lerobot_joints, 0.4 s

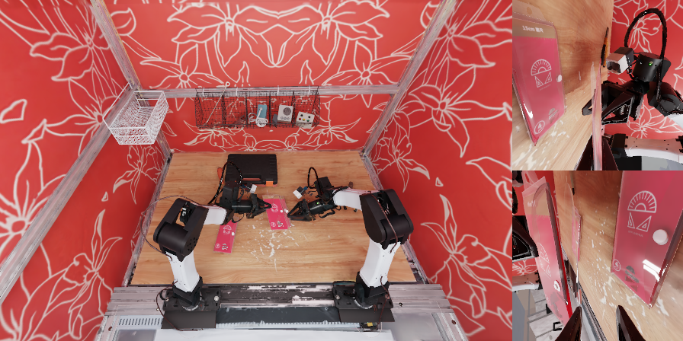R joints 14 111 60 -30 -61 11, 294 -84 73, -12 87 -47, 8 -47 -88, 34. L joints -23 105 45 27 54 -63, 321 19 109, 15 -94 -31, 6 -30 95, 8. Camera -131 61 897, 64 1 -77, -1 -100 -2
{"right_j1.pos": 13.9, "right_j2.pos": 110.9, "right_j3.pos": 59.9, "right_j4.pos": -29.8, "right_j5.pos": -61.1, "right_j6.pos": 10.8, "right_grip.pos": 37, "left_j1.pos": -23.3, "left_j2.pos": 105.4, "left_j3.pos": 45.3, "left_j4.pos": 27.5, "left_j5.pos": 54.0, "left_j6.pos": -63.2, "left_grip.pos": 8}

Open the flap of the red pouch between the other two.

{"right_j1.pos": 14.0, "right_j2.pos": 113.8, "right_j3.pos": 58.5, "right_j4.pos": -25.9, "right_j5.pos": -61.9, "right_j6.pos": 12.0, "right_grip.pos": 36, "left_j1.pos": -23.3, "left_j2.pos": 105.7, "left_j3.pos": 45.2, "left_j4.pos": 27.8, "left_j5.pos": 54.5, "left_j6.pos": -63.4, "left_grip.pos": 0}
